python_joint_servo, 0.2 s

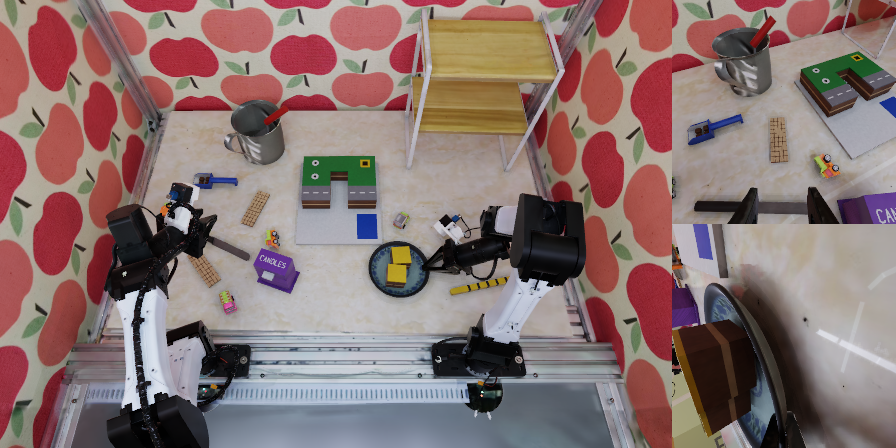R joints -12 106 43 -46 -51 -24, 225 -219 20, -4 80 -60, 3 -60 -80, 4. L joints 20 42 36 -30 39 25, 261 287 216, 80 -38 -47, -43 -90 -1, 33. Camera -177 -2 968, 48 1 -87, 0 -100 -1
right.servo_j([-0.206, 1.853, 0.756, -0.800, -0.886, -0.425])
right.gripper.move(0.004)
left.servo_j([0.354, 0.726, 0.629, -0.531, 0.676, 0.431])
left.gripper.move(0.033)

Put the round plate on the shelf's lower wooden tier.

right.servo_j([-0.206, 1.853, 0.756, -0.803, -0.886, -0.425])
right.gripper.move(0.000)
